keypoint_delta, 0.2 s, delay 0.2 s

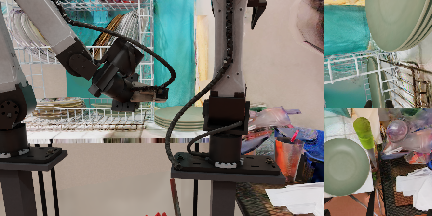R 207 -75 740, 7 89 46, 99 -1 -13, 93. L -68 131 710, 32 39 86, -11 92 -38, 15. Camera 240, 0 21 98, 100 0 0

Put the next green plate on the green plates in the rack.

R500500500 L509527464530494492537484489
